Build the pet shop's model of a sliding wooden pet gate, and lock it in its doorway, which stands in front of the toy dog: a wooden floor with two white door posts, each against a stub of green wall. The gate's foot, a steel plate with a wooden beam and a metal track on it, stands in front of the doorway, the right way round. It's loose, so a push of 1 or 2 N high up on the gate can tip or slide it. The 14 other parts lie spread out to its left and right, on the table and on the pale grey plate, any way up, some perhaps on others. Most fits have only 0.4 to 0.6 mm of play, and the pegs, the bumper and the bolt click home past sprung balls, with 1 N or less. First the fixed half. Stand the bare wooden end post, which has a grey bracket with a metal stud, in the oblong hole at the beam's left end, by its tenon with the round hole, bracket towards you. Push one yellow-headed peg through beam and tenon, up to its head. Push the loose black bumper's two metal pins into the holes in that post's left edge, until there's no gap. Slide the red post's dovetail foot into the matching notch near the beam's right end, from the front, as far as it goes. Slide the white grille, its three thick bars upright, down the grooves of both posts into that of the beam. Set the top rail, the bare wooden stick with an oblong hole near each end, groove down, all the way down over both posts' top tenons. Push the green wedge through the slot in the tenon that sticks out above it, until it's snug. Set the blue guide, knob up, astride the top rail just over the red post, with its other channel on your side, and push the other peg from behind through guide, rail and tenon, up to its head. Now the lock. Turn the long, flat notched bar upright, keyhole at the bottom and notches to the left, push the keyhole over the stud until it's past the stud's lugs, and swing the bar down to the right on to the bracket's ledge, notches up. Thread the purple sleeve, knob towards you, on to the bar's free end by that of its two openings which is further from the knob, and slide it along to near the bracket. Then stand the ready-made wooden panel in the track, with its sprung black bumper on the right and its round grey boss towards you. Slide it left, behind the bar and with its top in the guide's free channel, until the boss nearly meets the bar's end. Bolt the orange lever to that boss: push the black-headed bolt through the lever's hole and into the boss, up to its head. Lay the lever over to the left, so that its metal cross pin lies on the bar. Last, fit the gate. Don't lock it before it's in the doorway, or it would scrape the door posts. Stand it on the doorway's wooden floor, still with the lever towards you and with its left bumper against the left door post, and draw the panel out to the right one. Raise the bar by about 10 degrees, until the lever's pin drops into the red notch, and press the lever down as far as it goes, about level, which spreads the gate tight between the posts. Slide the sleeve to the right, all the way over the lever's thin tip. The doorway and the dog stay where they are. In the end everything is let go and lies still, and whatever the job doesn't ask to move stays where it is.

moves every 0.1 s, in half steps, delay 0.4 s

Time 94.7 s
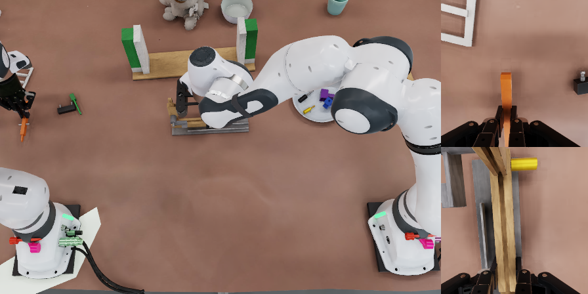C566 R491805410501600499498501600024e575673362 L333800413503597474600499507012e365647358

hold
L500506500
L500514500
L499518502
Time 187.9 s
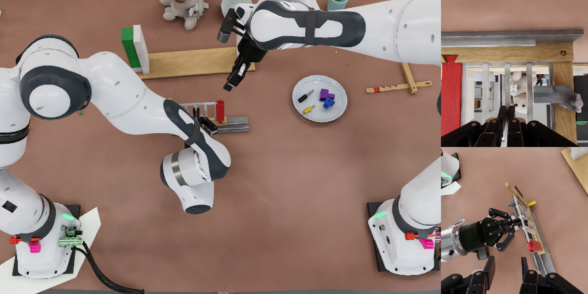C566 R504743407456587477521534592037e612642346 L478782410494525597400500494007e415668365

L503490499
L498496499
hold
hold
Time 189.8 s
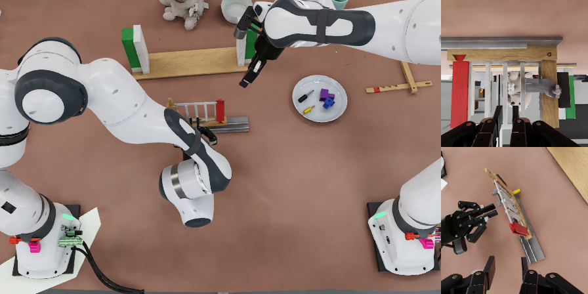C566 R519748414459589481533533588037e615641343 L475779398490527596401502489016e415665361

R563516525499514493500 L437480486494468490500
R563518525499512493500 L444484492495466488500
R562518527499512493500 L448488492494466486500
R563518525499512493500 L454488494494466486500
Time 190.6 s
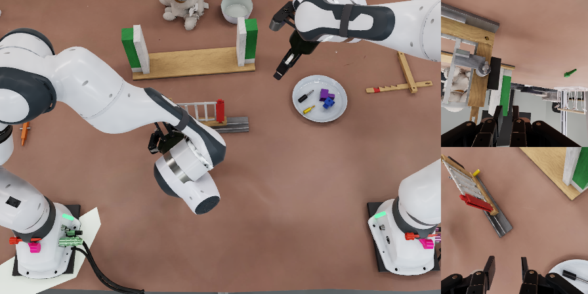C566 R545755425465593487552531580037e620640341 L449771393453539579418512445016e405655357

R565518526499514493500 L467490499497468483500
R561518526499514493500 L469492500499468484500
R561520526499512493500 L468494502502466483500
R562520527499512493500 L474492503502468483500
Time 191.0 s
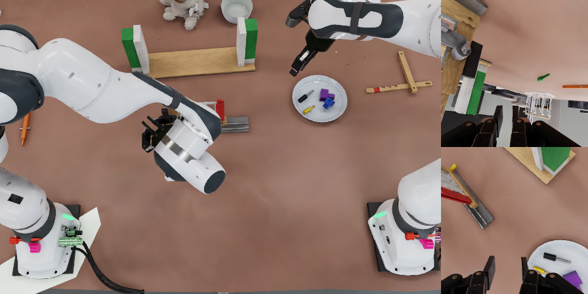C566 R559758430468594489560529574037e621640342 L440769393439546565436520426016e400652355

R562520527499512493500 L474490503502468483500
R562518527499512493500 L475494501503468481500
R562518527499512493500 L476496503503468481500
R562518529499512493500 L477494506503470481500
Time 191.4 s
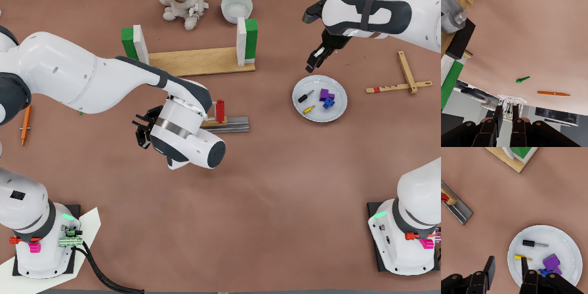C566 R572762435472596491569526568037e623640343 L433767393431553549459527413016e395648352

R562518529499512493500 L478494504503470481500
R562518529499512493500 L478494504505468482500
R562520527499512493500 L478496504505468482500
R564520528497512492500 L480498508505470480500
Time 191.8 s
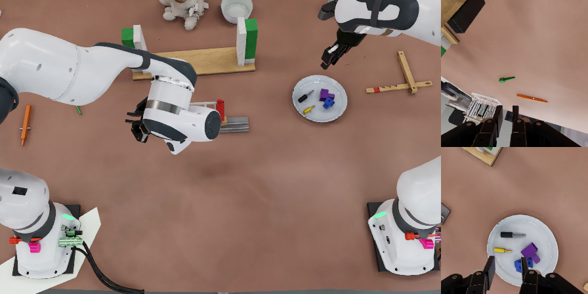C566 R585765440476597493576523561037e624641346 L428765394429562534485533407016e390645347

R562518529498512490500 L480498508505470480500
R562518529500512491500 L480496508507470481500
R562518527499514493500 L484496510507468481500
R564520528499514493500 L483498512507470481500
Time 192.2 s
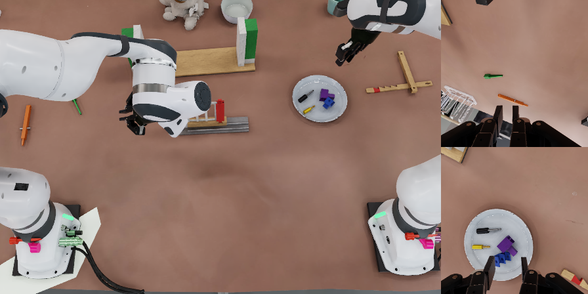C566 R598769445480598495582520553037e626642350 L424764395432570519512537408016e387642340

R563518530499512493500 L483498512505470480500
R560518528499512493500 L485498512507470481500
R562518527497512492500 L485498512507470481500
R563520530497512492500 L487498513507470481500
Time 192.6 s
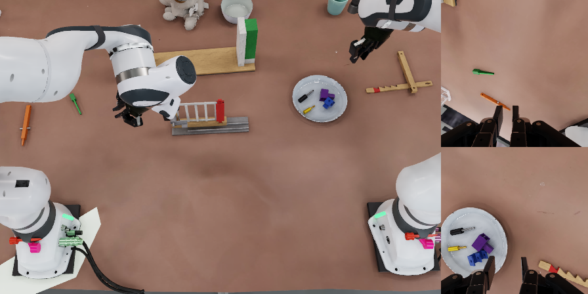C566 R612772451485599496588515545037e628643354 L420763397438578508538539416016e384640332

R562520529499512493500 L487498513507470481500
R562518527499512493500 L487498518509470482500
R562516527499512493500 L487500516509470482500
R563518530497512492500 L487500518510470480500
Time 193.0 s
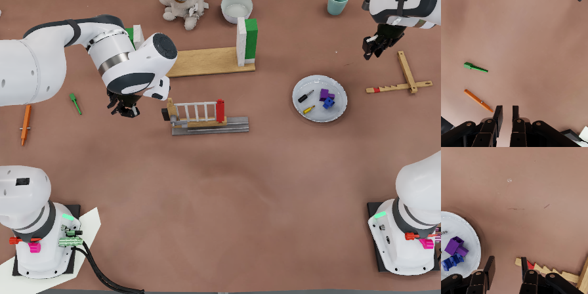C566 R624776456490599496593511536037e630645360 L416763400449586499561536429016e383640326

R563520530496512494500 L487500521510470480500
R564520528497512492500 L488500523509470482500
R562518527499512493500 L490502524507470481500
R562518527499514493500 L492502529507470481500
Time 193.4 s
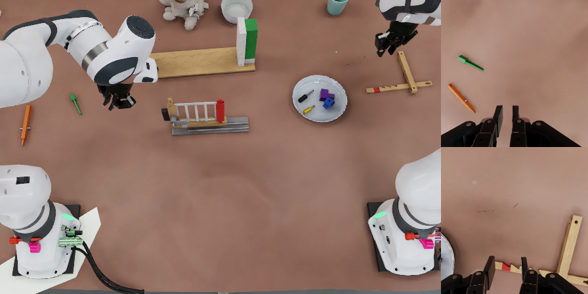C566 R638779462494600496596507527037e632648366 L414763403461592495580531448016e382639321

R562518529499514493500e503526535 L492502529510470480500
R562518529497512492500e502528537 L493504532509470482500
R550516525498510495500 L494504530508474484500
R536512518499506497500 L496504525505482489500
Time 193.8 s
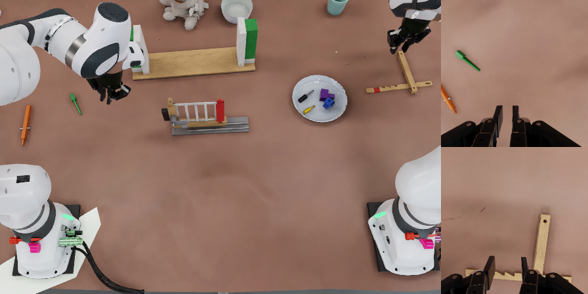C566 R651783467498600496598502518037e634653372 L411763409475597493593522470016e381639319

R519506507 L501506525505482489500
L501506530505480489500
L496506530506482488500
L498504517504490493500
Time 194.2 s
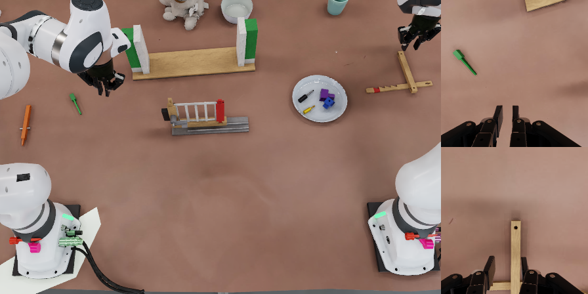C566 R662786471502600495599498511037e635656377 L409763415487599495599512489016e380639320

L503504513503492495500
L502502514503492495500
L500502518504490493500
L498504517503490495500
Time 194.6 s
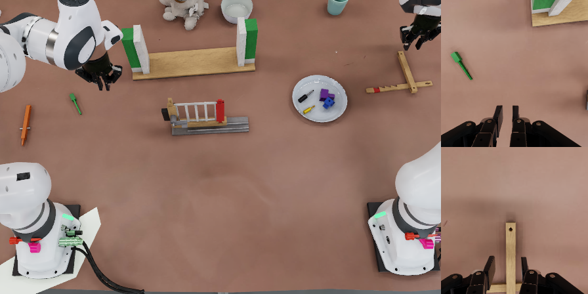C566 R662786472502600495599498511037e635657378 L409765419494600497600506502016e380639322

L501504516503490495500
L501504516504492493500
L499502511503496495500
L501500503
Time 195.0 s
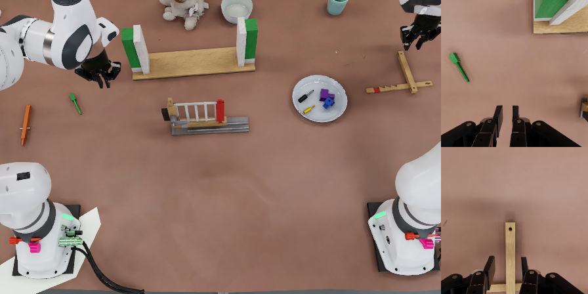C566 R662786472502600495599498511037e635657378 L409765422498600499600502510016e379639323

hold
hold
hold
hold
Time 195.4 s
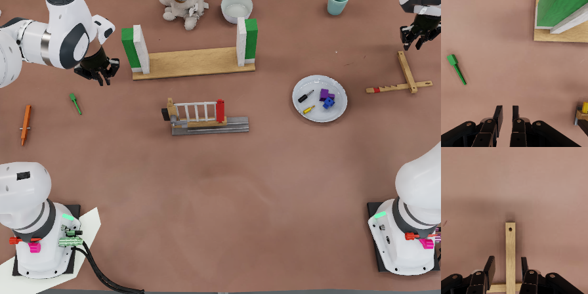C566 R662786472502600495599498511037e636658379 L408765424501600501599499514016e379639324

R503524499500502500492
R504548497500504500492
R503564499500502500494
R500554500
R498528499
R500522500
R500524500
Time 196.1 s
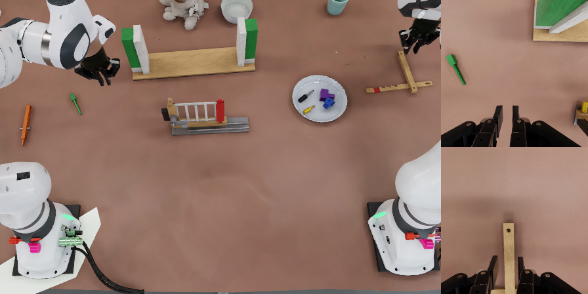C566 R663795471503600494600498509029e636660381 L409765424501600501599499513016e379639324

R500526500
R500520500
R500512500
R500512500
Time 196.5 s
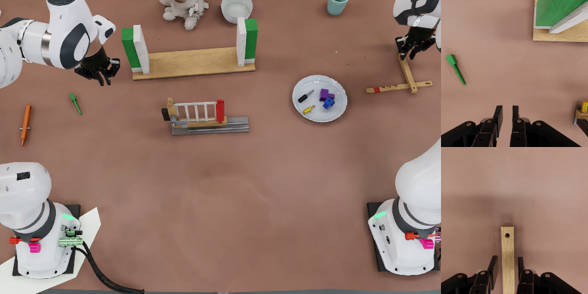C566 R662800471502600494600498509029e636663384 L409765424501600501599499513016e379639324

R500516500
R499514502
R499510502
R499506502
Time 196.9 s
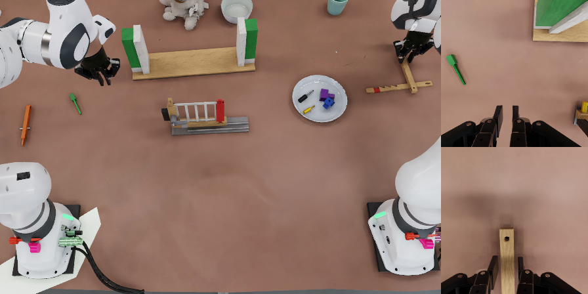C566 R663804470503600494600498509029e636665386 L409765424501600501599499513016e379639324

hold
hold
hold
hold
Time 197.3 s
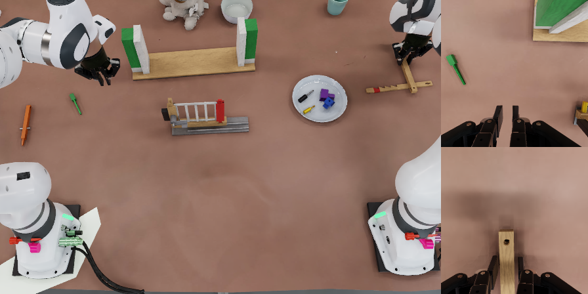C566 R663806470503600494600498509029e637666387 L409765424501600501599499513016e379639324

R500500500502502501471
R500500500500502500471
R501500498500500500473
R501500498500500500482
R500500500500500500482
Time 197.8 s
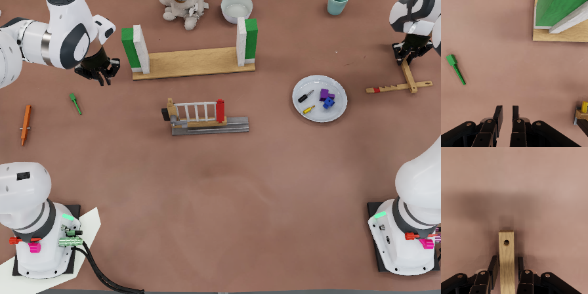C566 R662806471502600495600498509027e637666387 L409765424501600501599499513016e379639324

R500500500500500500482
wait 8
R500488500 L510472503496488500507
R500478500 L518444505494478499507
R501474498 L522434505494478499506
R499458497 L521436502494474499500
R499442497 L524438501492468498500
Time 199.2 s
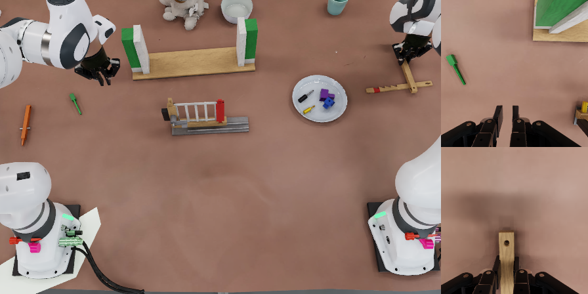C566 R662806471502600495600498509018e637665386 L409764424501600500599499517018e379639323

R479436494498484495490 L529432505490466497500
R459450488497470492490 L530438504489464499500
R444478487497466492490 L528454503489464499500
R449486490497466492490 L530458506490466497500
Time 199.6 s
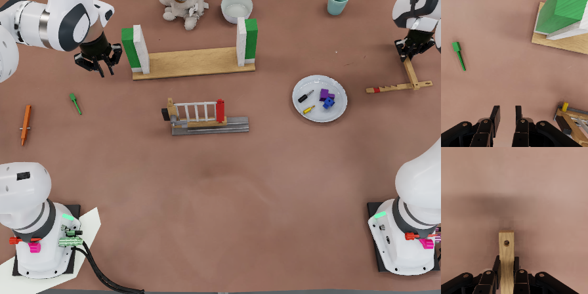C566 R662798471502600495600499509018e636662383 L414750425503600496593499536024e379639321

R458484490498464490490 L529458508490466497500
R452484489498464490490 L529460505492466498500
R447484489499464493490 L531464505491466500500
R454484490499466493490 L530466504490464497500
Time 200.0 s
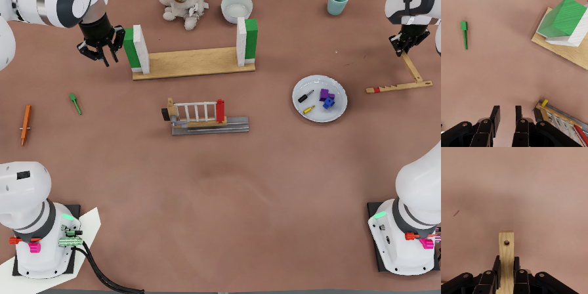C566 R653791469509599494594494533018e631657378 L420739426507599490581501559024e380639323

R454484490497466492490 L530468506490464497500
R450484488498464490490 L528468507490464497500
R449484490498464490490 L531472505489466499500
R452484489498464490490 L531472505490466497500
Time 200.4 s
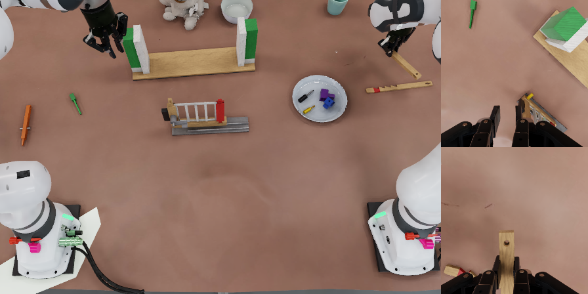C566 R643787467516599496582489557018e628654374 L426731427511598486563504578024e379639326

R453484492497466492490 L530476506492466498500
R451484491496466491490 L529478505492464498500
R452482489496466489490 L531482505489464499500
R452482489496464489490 L530484506490466497500
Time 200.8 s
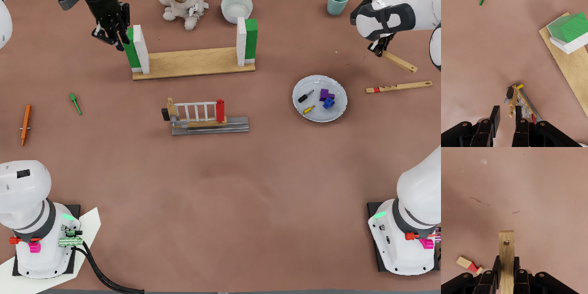C566 R632784465523597500563485577018e624651370 L432725429517597483541509591024e379639329

R452484489498464490490 L529486508490466497500
R454484490498466490490 L530486506492464498500
R451484491496466489490 L530492506492466498500
R449484490496466489490 L532498507492466498500
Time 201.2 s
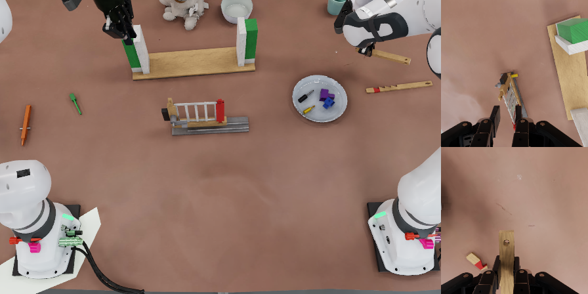C566 R621781463529596504539484591018e621649366 L438721430523595482516515598024e379639331

R451482491497466487490 L532508507490464497500
R451482491497466487490 L532516507490464497500
R452482489497466487490 L530526506492466498500
R451482491496466489490 L530532506492466498500
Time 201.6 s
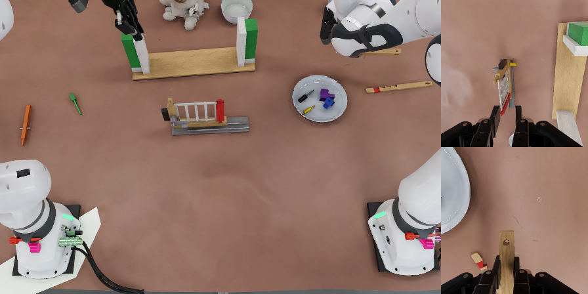C566 R610778461534593510513484598018e618648363 L444719431529594482491521597024e378639333

R453484492497466487490 L519520503496480498500
R451484491497466487490 L506506501
R449484490498466486490 L499496502
R451482491497466487490
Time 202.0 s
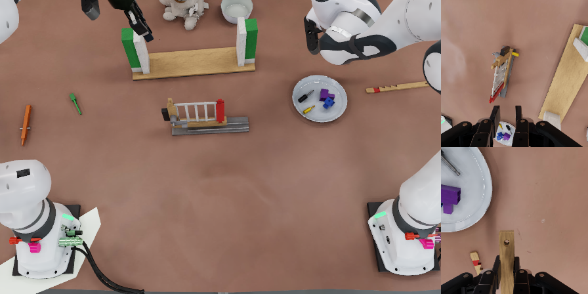C566 R599775460538591518486487598018e616647360 L450723432535592484467528590024e378640335

R451482491498466486490
R451482491496468485490
R449482490496468485490
R447482494498466486490
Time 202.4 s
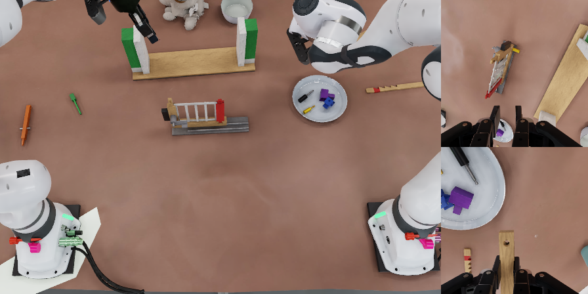C566 R589771458541587526460491591018e613646358 L451724433536592485465528589024e379640335

R451482495498466486490
R451484491498468486490
R448480492499468484490
R448480492499466484490
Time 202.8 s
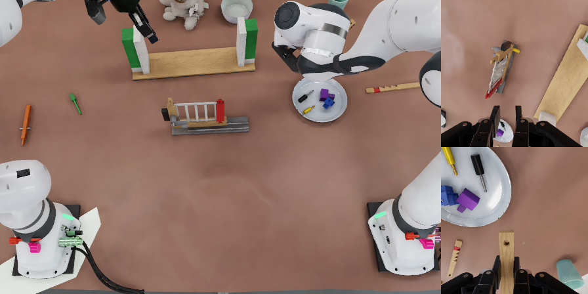C566 R577768456542584535438499579018e611646356 L451724433536592485465528589024e379640335

R450482493499468484490
R450482493499468484490
R447482494500468482490
R445484493500468482490
